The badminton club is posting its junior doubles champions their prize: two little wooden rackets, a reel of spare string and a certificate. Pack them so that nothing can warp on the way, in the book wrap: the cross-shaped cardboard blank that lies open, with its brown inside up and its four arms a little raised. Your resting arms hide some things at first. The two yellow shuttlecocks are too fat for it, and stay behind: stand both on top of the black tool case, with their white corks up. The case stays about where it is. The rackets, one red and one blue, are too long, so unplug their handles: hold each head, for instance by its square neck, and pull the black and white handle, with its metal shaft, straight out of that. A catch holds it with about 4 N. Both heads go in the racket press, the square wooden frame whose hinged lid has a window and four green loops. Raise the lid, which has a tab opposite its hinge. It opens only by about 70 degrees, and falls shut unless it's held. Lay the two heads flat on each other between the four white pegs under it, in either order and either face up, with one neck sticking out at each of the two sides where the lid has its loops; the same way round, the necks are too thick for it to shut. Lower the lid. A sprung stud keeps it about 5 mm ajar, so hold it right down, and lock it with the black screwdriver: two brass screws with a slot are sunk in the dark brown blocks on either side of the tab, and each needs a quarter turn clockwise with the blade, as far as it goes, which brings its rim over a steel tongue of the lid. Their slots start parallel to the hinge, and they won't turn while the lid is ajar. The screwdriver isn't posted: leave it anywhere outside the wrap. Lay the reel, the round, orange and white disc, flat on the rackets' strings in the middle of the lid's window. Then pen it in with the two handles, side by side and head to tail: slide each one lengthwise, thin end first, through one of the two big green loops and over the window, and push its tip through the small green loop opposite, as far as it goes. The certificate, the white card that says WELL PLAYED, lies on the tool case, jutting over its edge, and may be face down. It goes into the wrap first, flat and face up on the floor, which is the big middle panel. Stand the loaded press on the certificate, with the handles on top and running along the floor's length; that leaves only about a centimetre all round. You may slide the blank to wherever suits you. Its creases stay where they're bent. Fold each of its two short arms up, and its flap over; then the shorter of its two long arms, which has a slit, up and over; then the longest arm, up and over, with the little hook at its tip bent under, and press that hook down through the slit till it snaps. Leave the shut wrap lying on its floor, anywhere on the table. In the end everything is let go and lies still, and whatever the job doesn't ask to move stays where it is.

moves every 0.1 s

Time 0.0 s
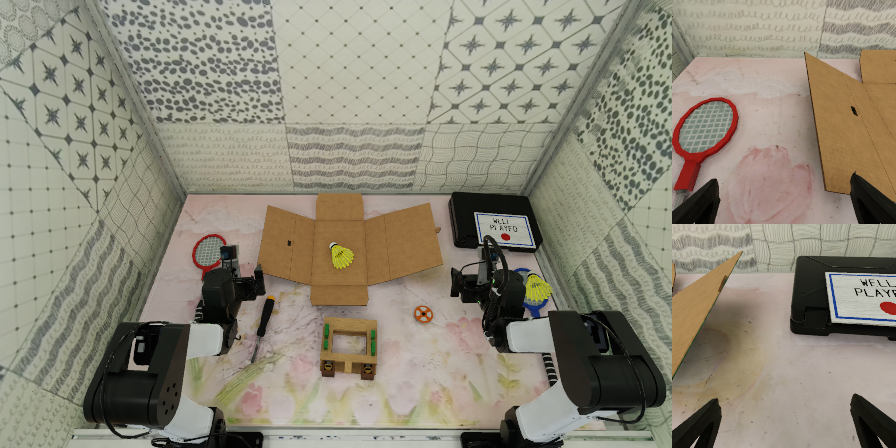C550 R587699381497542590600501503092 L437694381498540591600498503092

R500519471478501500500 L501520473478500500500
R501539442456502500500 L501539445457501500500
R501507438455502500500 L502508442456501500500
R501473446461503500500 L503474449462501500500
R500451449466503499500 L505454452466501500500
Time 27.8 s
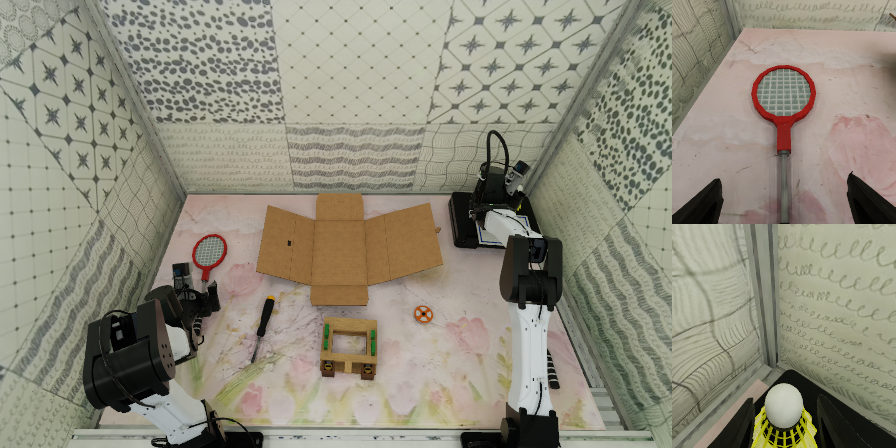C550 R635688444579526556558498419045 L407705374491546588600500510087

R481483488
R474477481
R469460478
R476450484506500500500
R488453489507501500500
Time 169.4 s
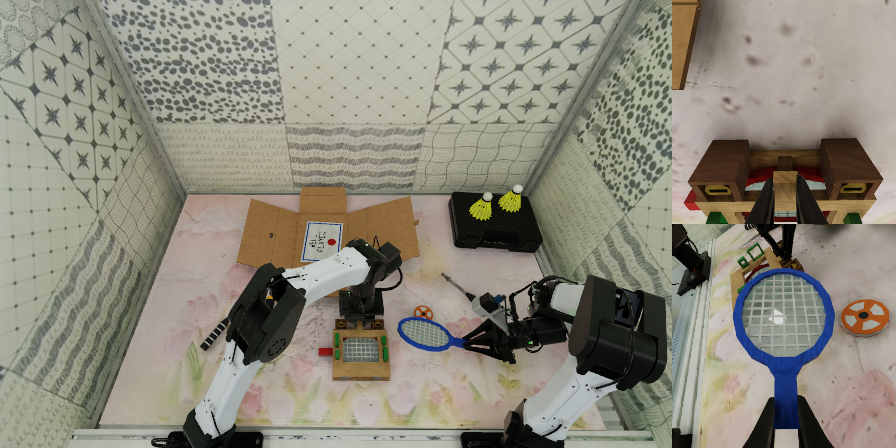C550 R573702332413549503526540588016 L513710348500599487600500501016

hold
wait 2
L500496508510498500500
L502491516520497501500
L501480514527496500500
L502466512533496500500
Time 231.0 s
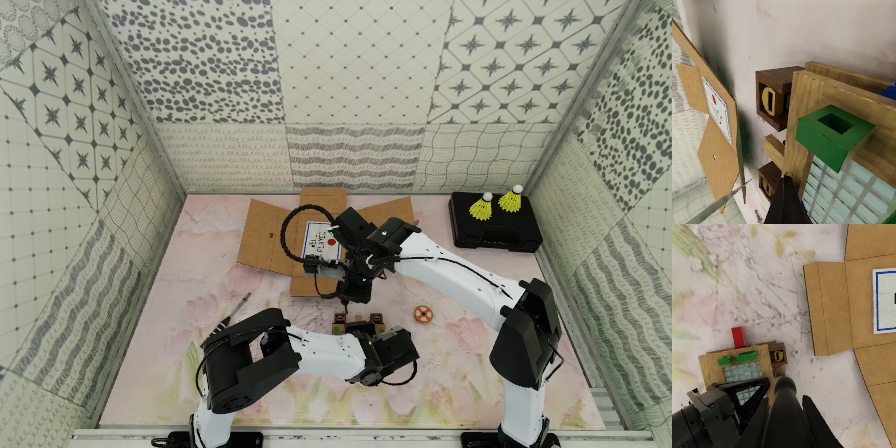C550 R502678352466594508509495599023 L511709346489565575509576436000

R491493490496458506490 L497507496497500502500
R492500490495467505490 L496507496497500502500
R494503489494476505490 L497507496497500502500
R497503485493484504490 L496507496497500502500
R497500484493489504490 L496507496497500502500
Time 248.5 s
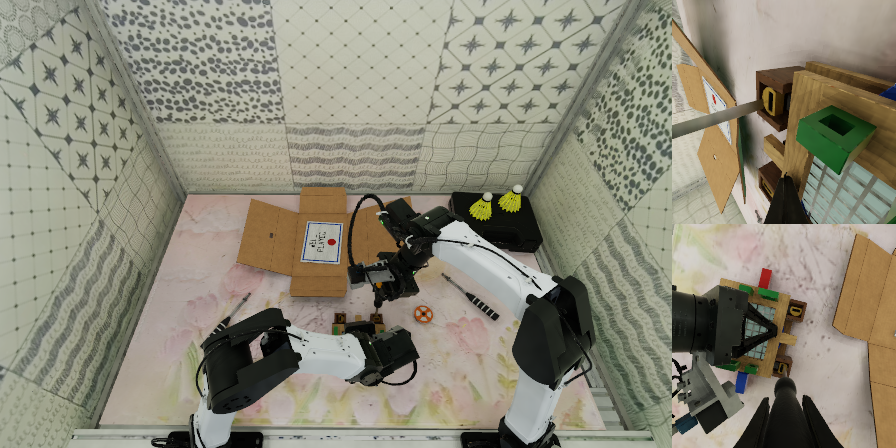C550 R523681352461592491475499597023 L511709346489565575509576436000

R501508498 L497507496497500502500
R501507498 L497507496497500502500
R501506498 L497507496497500502500
R501506498 L497507496497500502500
R501506498 L497507496497500502500
R501506498 L497507496497500502500
R501506498 L497507496497500502500
R502506497 L497507496497500502500
R502505497 L497507496497500502500
R502504496 L497507496497500502500
R502503496 L496507496497500502500
R502502496 L497507496497500502500
R502502496 L497507496497500502500
R502502496 L497507496497500502500
R502502496 L496507496497500502500
R502501496 L497507496497500502500
R502501496 L497507496497500502500
R502501496 L496507496497500502500
R502501496 L497507496497500502500
R502501496 L497507496497500502500
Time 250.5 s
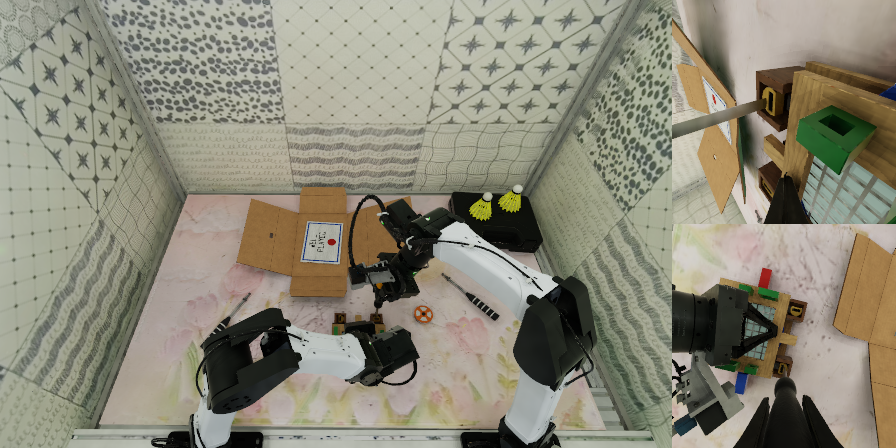C550 R523681351461591491475499597023 L511709346489565575509576436000

R502501497 L496507496497500502500
R502501497 L497507496497500502500
R502501498 L497507496497500502500
R502501498 L497507496497500502500
R503501498 L497507496497500502500
R502501498 L497507496497500502500
R502500497 L497507496497500502500
R502500497 L497507496497500502500
R502500498 L497507496497500502500
R502499498 L497507496497500502500
R502499498 L497507496497500502500
R502499498 L497507496497500502500
R502499498 L496507496497500502500
R502499498 L497507496497500502500
R502499499 L497507496497500502500
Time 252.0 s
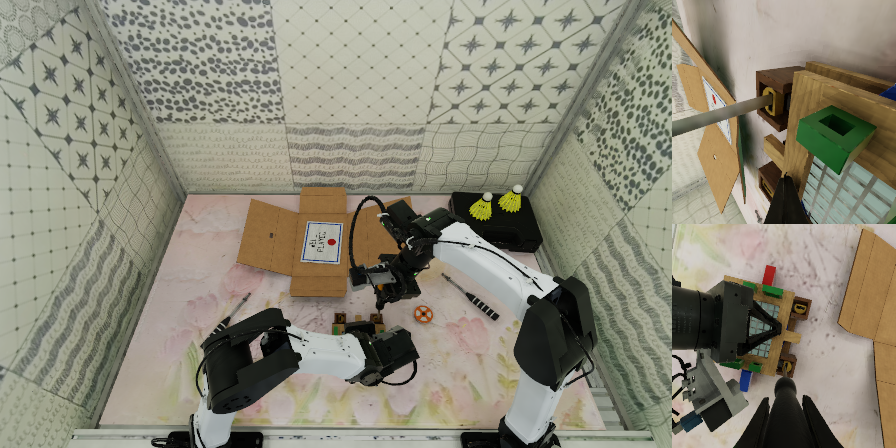C550 R523681351462592490475501597023 L511709346489565575509576436000

R499498501 L497507496497500502500
R499498501 L497507496497500502500
R499498501 L497507496497500502500
R500498501 L497507496497500502500
R499498501 L497507496497500502500
R499498501 L497507496497500502500
L497507496497500502500
R499499501 L497507496497500502500
R499499501 L497507496497500502500
R498499501 L497507496497500502500
R499499502 L497507496497500502500
R498499502 L497507496497500502500
R498499501 L497507496497500502500
R498499501 L497507496497500502500
R499499502 L497507496497500502500
R499499502 L497507496497500502500
R498499501 L497507496497500502500
R498499501 L497507496497500502500
R498499501 L497507496497500502500
R499499501 L497507496497500502500
R498499501 L497507496497500502500
R499499501 L497507496497500502500
R499499501 L497507496497500502500
R498499501 L497507496497500502500
R497499501 L497507496497500502500
R497499501 L497507496497500502500
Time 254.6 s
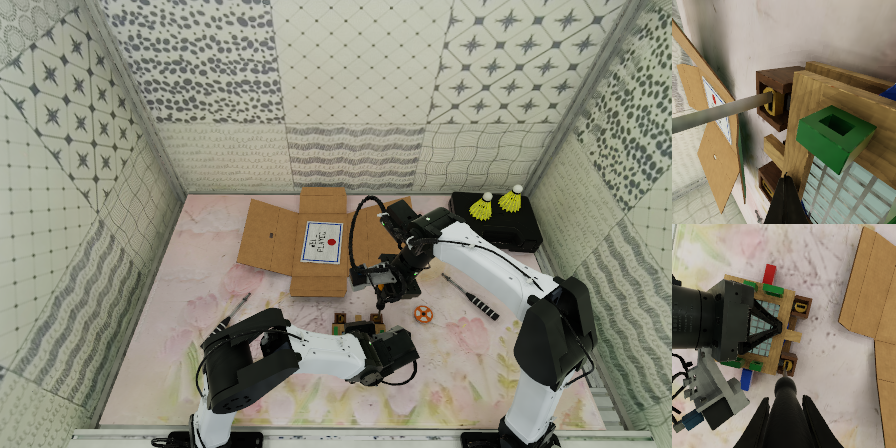C550 R524681350462592490476501597023 L511709346489565575509576436000

R497500501 L497507496497500502500
R497499501 L497507496497500502500
R497500501 L497507496497500502500
R497500501 L497507496497500502500
R497500501 L497507496497500502500
R497500501 L497507496497500502500
R497499501 L497507496497500502500
R497500501 L497507496497500502500
R498500501 L497507496497500502500
R498500501 L497507496497500502500
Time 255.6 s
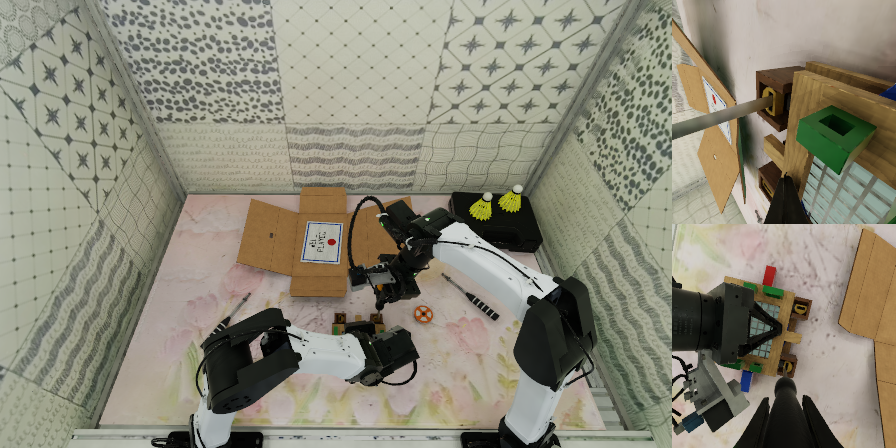C550 R523681350462592490476501597023 L511709346489565575509576436000

L496507496497500502500
L497507496497500502500
L497507496497500502500
L497507496497500502500
L497507496497500502500
L497507496497500502500
R501501500 L497507496497500502500
R501502500 L497507496497500502500
R500503500499500500490 L497507496497500502500
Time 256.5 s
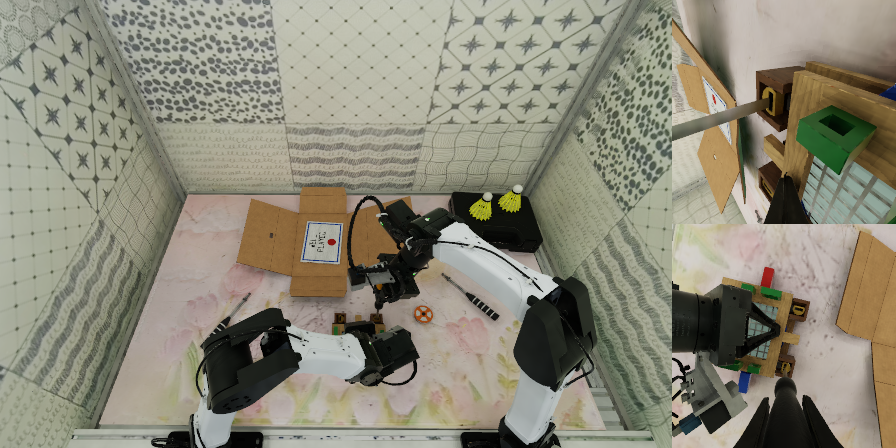C550 R523681351462592491476500597023 L511709346489565575509576436000

R500503500 L497507496497500502500
R501504500 L497507496497500502500
R501505500 L497507495497500502500
R500505500498500499490 L497507496497500502500
R500506499 L497507496497500502500
R500506499 L497507496497500502500
R500505500 L497507496497500502500
R501504500 L497507496497500502500
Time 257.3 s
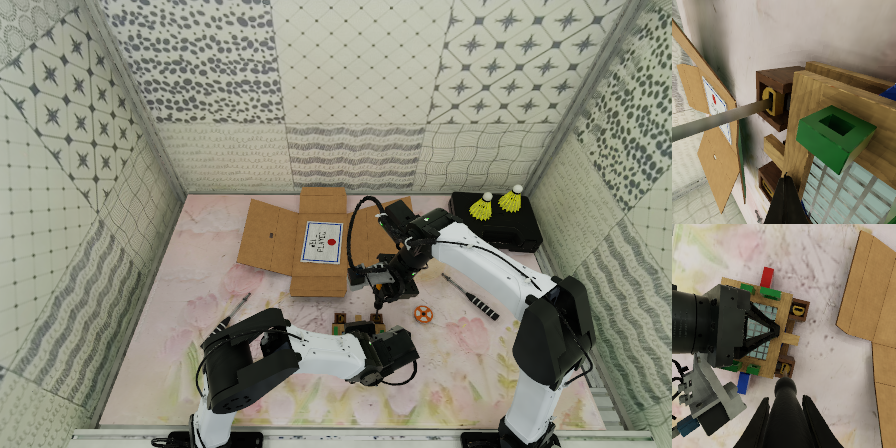C550 R523681351462592490476500597023 L511709346489565575509576436000

R501504500 L497507496497500502500
R501503500 L497507496497500502500
L497507496497500502500
L497507496497500502500
L497507496497500502500
L496507496497500502500
L497507496497500502500
L497507496497500502500
L497507496497500502500
L497507496497500502500
R501502501499500501490 L497507496497500502500
R502504504498500502490 L497507496497500502500
R501504505498504502490 L497507496497500502500
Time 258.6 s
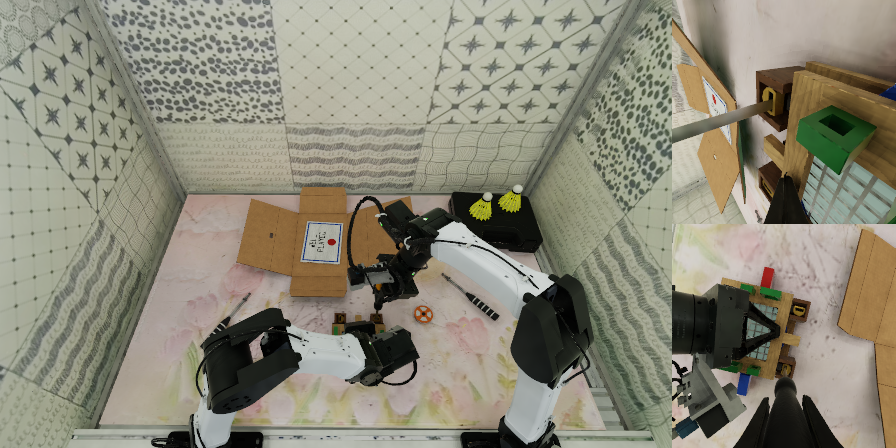C550 R523682351461591489476502597023 L511709346489565575509576436000

R499503507499507501490 L497507496497500502500
R498504506500510500490 L497507496497500502500
R498503507500512500490 L497507496497500502500
R500503507501515500490 L497507496497500502500
R501504506501517500490 L497507496497500502500
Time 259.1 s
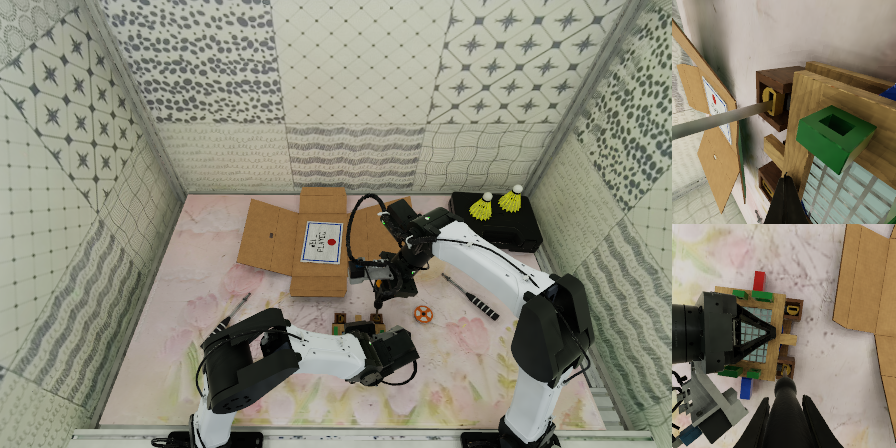C550 R523682352459591490488505599023 L511709346489565575509576436000

R501504507502519499490 L497507496497500502500
R501503507502520499490 L497507496497500502500
R501503508502523498490 L497507495497500502500
R501503507503524498490 L497507496497500502500
R501503507503525498490 L496507496497500502500
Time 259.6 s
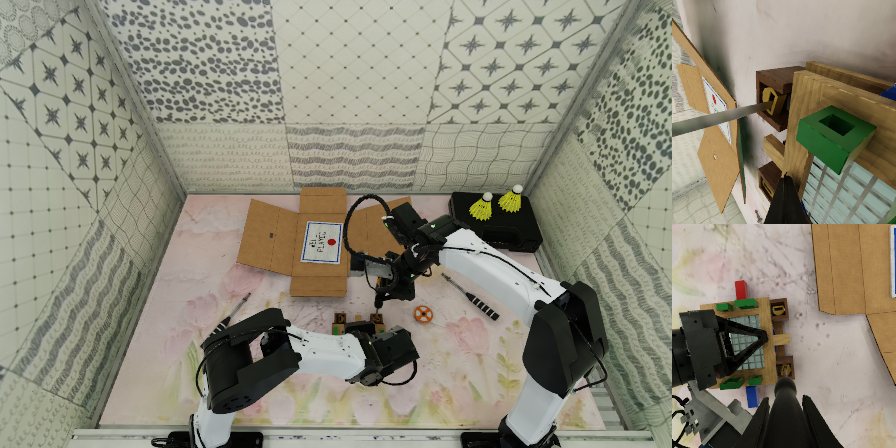C550 R523682353458591498509507599023 L511709346489565575509576436000

R502503507503526498490 L497507496497500502500
R503504506503527497490 L497507496497500502500
R503504506503528497490 L497507496497500502500
R504504506503528497490 L497507496497500502500
R504504505502528498490 L497507496497500502500
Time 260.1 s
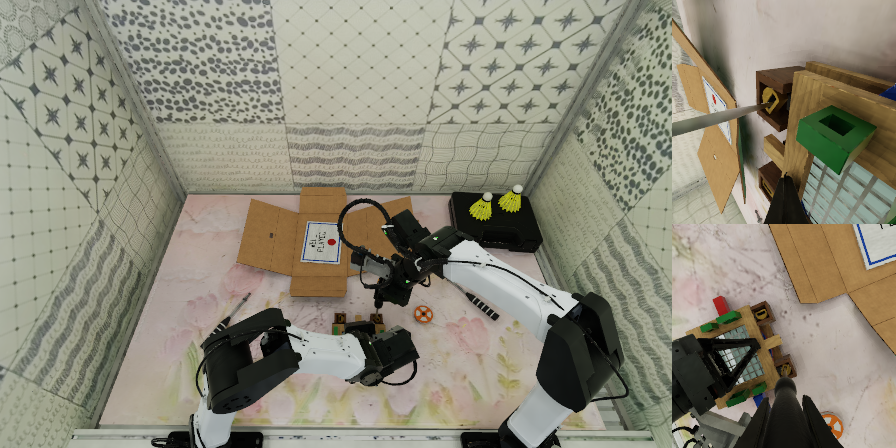C550 R523682353461591511540506591023 L511709346489565575509576436000

R505504505502528498490 L496507496497500502500
R506504504502528498490 L497507496497500502500
R506504504502529497490 L497507496497500502500
R506504503502529497490 L497507496497500502500
R507504503502529497490 L497507496497500502500
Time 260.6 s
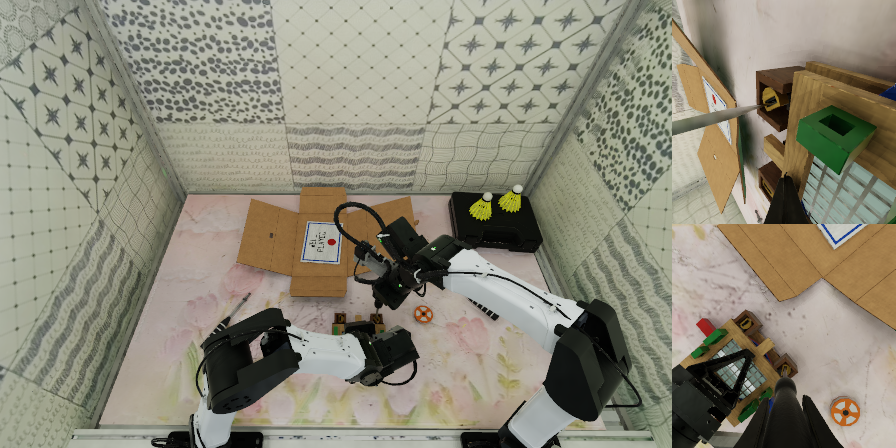C550 R523682354468592522566505575023 L511709346489565575509576436000

R508505502502529498490 L496507496497500502500
R508505502501529498490 L497507496497500502500
R509505501501529498490 L497507496497500502500
R509505501501529498490 L497507496497500502500
R509505500501528497490 L497507496497500502500
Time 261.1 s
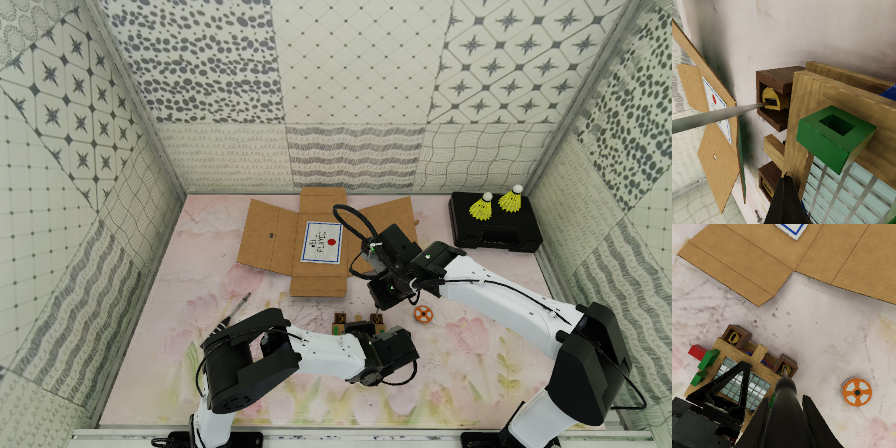C550 R524682354477592531585504552023 L511709346489565575509576436000

R509505499501528497490 L497507496497500502500
R509505499500528497490 L497507496497500502500
R509505499500529497490 L497507496497500502500
R509505499500529497490 L497507496497500502500
R509505499500528497490 L497507496497500502500
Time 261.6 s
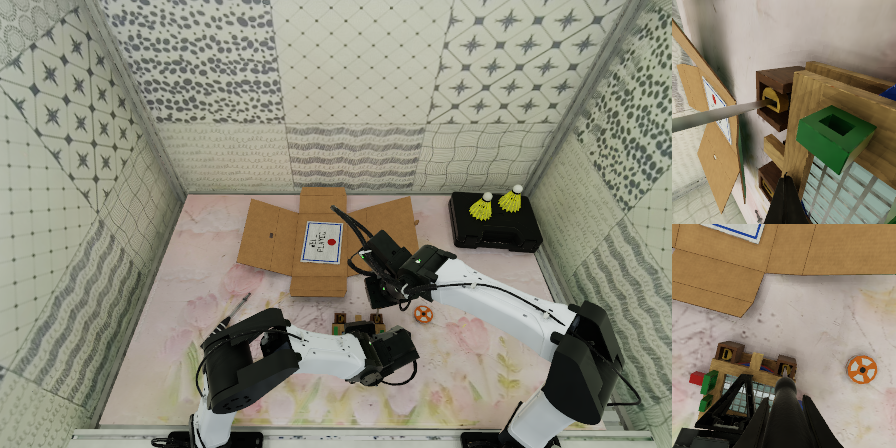C550 R525682354488592537597503524023 L511709346489565575509576436000

R509505498500528497490 L497507496497500502500
R506505498500525497490 L497507496497500502500
R503504499500522497490 L497507496497500502500
R503504499500518498490 L497507496497500502500
R504504499500516498490 L497507496497500502500
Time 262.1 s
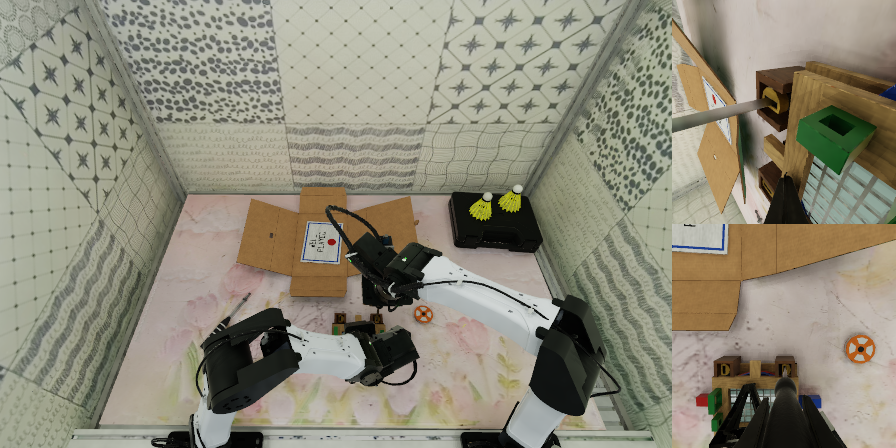C550 R525682354498593537600501501023 L511709346489565575509576436000

R504505498500514498490 L497507496497500502500
R503504498501513498490 L497507496497500502500
R503504498501513498490 L497507496497500502500
R500500500500500500490 L497507496497500502500
R500500500500500500490 L497507496497500502500
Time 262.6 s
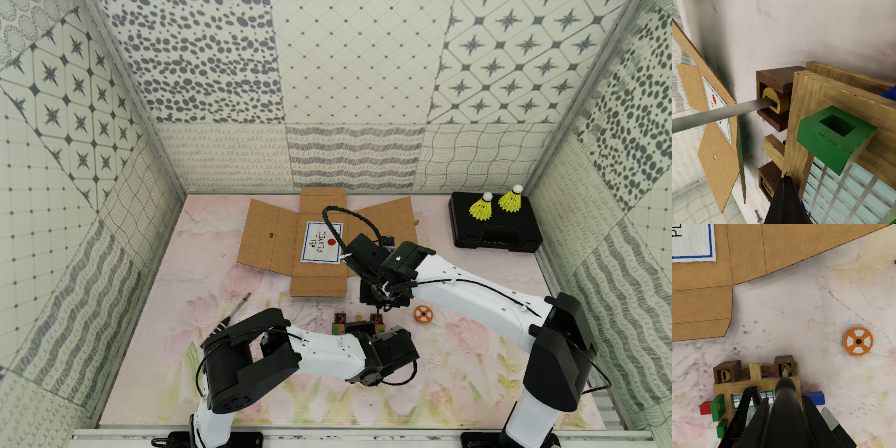C550 R525682353503593537600501491023 L511709346489565575509576436000

L497507495497500502500
L497507496497500502500
L497507496497500502500
R501499497501496500490 L496507496497500502500
R501498495503491499490 L496507495497500502500
R504494491502491498490 L496507495497500502500
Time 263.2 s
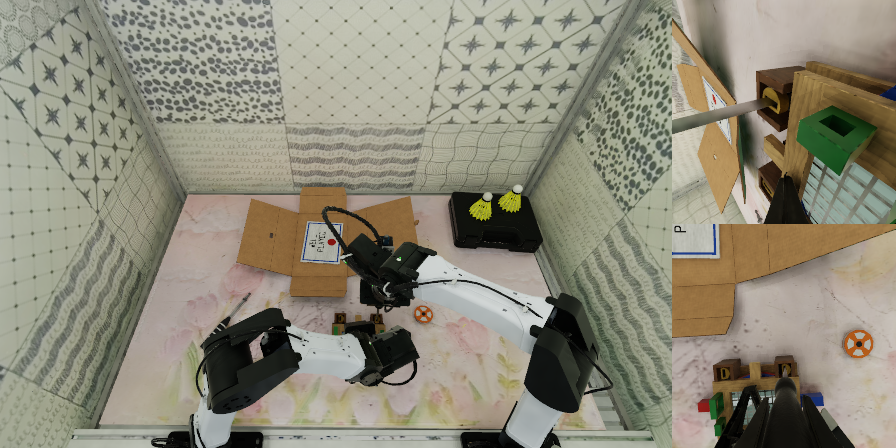C550 R525682353501593538600500495023 L511709346489565575509576436000

R508490489501492498490 L496507495497500502500
R503480494503491498490 L495506496498500502500
R498469500506489499490 L494506496498500503500
R514456506511487501490 L494499495499500503500
R531446510515487503490 L493492494500500503500
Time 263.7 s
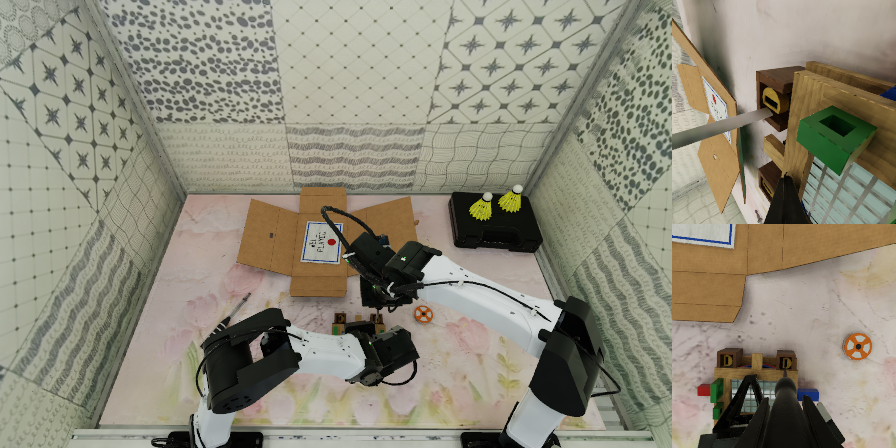C550 R525678352497593537600500507023 L511709346489565575509576436000

R549441517521488505490 L496479490501500501500
R559441525525489506490 L500467486502500500500
R561453528528488506490 L500468488
R559464529529486505490 L504470494503500498500
R560475527529485504490 L507471501505499495500
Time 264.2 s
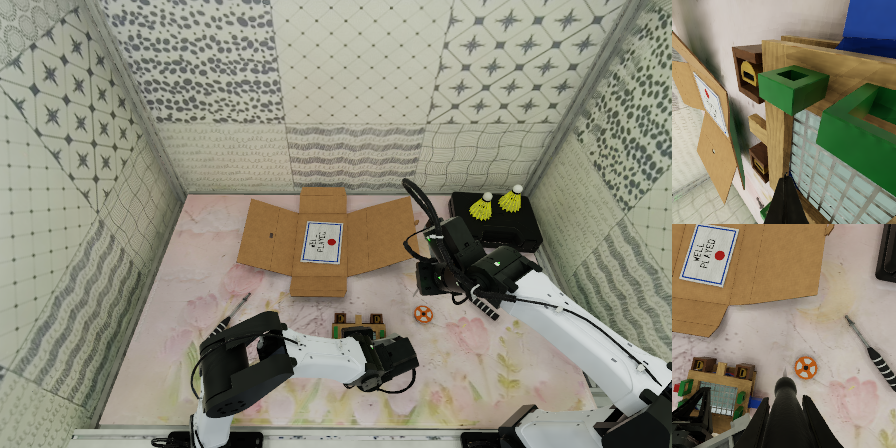C550 R548666356486584552598506516023 L508709342486568572504573432000

R559478528531485504490 L509471504506499493500
R560478529533486502490 L511470505507499492500
R561476530536486501490 L512469506507499492500
R563476532537487498490 L511473506507499493500
R565478532538488496490 L507482504506499496500
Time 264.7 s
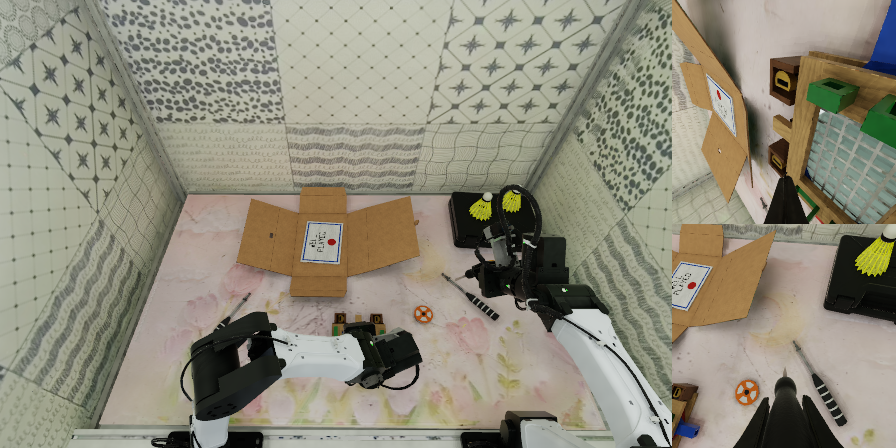C550 R582670363478568570597508522023 L510702343489567574509575434000

R564486530537489493490 L500493502504499499500
R563494528535490490490 L498499501
R563511525529493490490 L498501501
R565522521524496491490 L498501500
R551528515518498492490 L499502500
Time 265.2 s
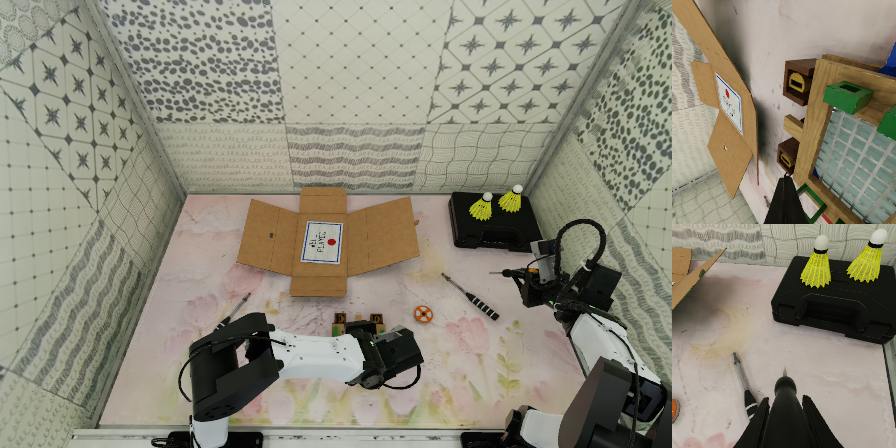C550 R610685368478552582597506523023 L511701343489564576509577436000

R538530511513499493490 L499502500
R518520507510498493490 L499502500
R508512506508498494490 L499502499
R506501504507499494490 L499502499
R505500502505500494490 L499502500
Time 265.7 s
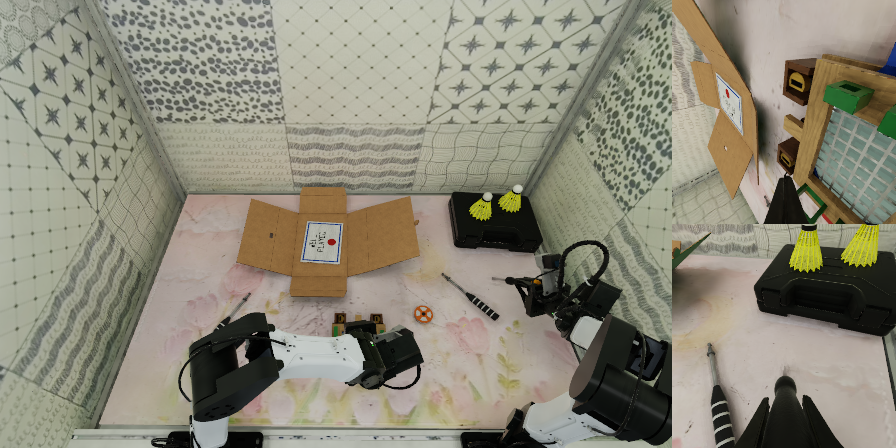C550 R615695370475548584597505526024 L510701343489564576509577436000

R506499500503501495490 L499502500
R506499500502502495490
R506499500502502495490
R506499500502502496490
R506499500502502496490
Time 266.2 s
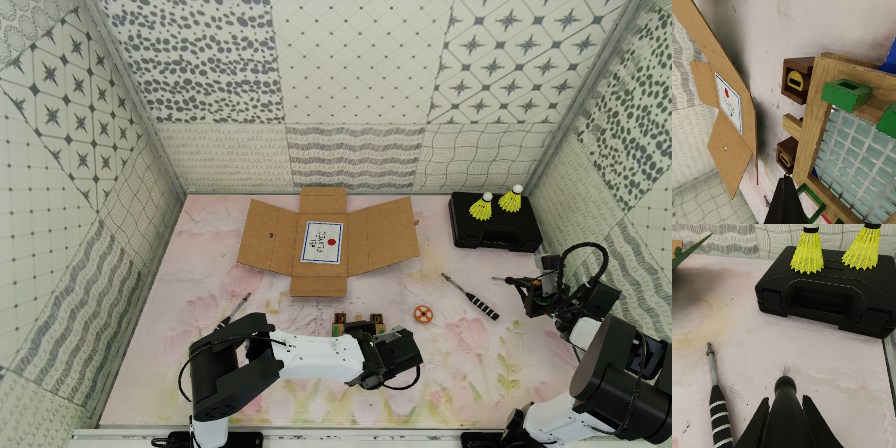C550 R615695370475547585596503526024 L510701343489564576509577436000

R506499500501502496490
R505499501501502497490
R504499501500502498490
R503499501
R502499500
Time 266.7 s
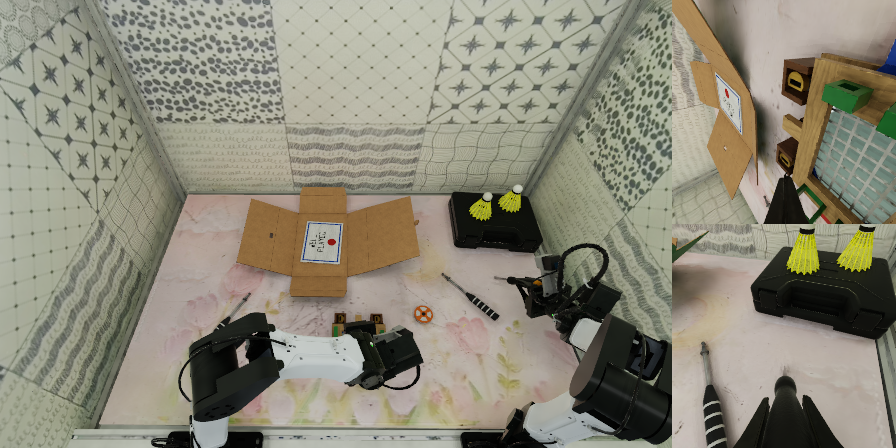C550 R616695370477547585597501525024 L510701343489564576509577436000

hold
R502503496500501500508
R503508493
R504515487
R504521483500499500500
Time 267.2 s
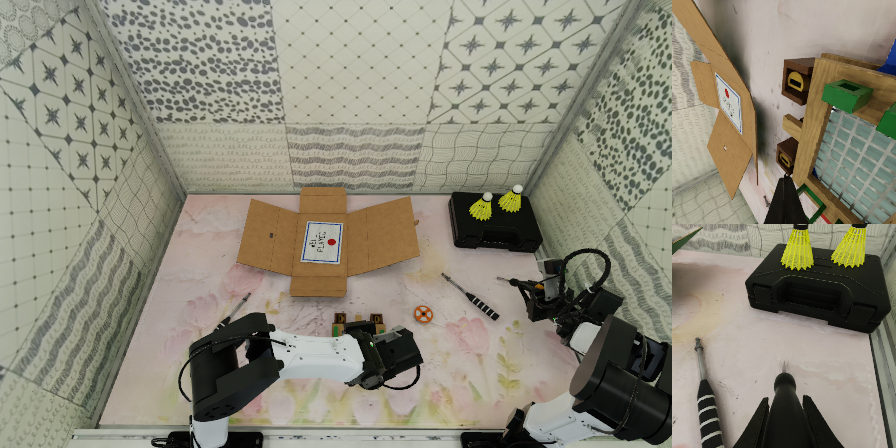C550 R618697367480546586597499523024 L510701343489564576509577436000

R502525483
R500528485
R498528488500497500500
R497525491501496500500
R496515495502496500500
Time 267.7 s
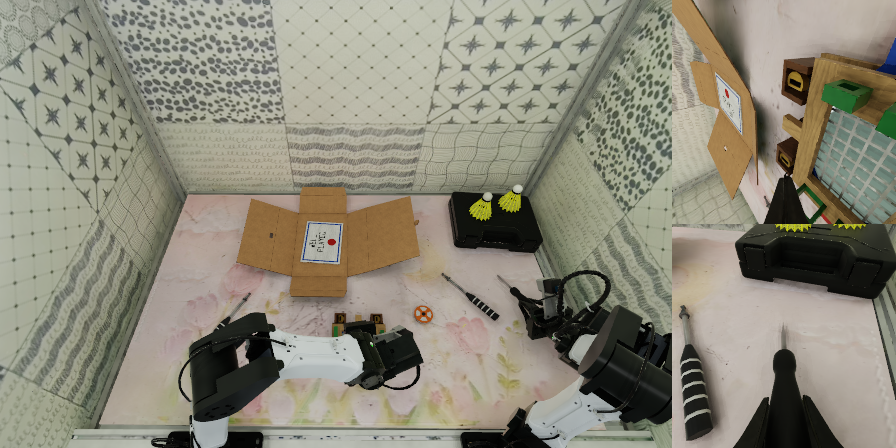C550 R620707362482549585598500521023 L510701343489564576509577436000

R496511498503496500500
R496508499503496500500
R496509498503496501500
R495509497502496502500
R494508497502497502500
